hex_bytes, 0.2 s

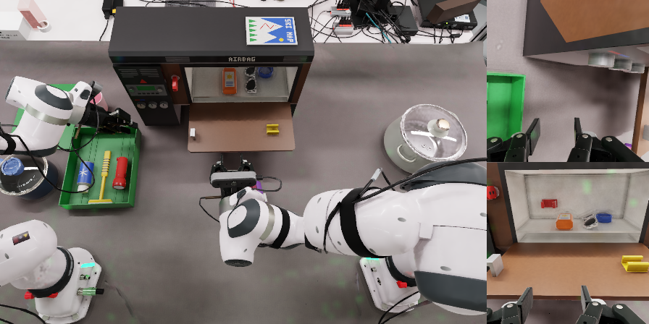R -11 858 377, -6 32 95, 100 -1 7, 60. L -368 910 508, 63 77 11, 76 -64 13, 43. Camera 1049, 3 92 39, 100 -3 0

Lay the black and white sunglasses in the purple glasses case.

8A98588CF7E57A77F251D8037847DE8C17C281E819
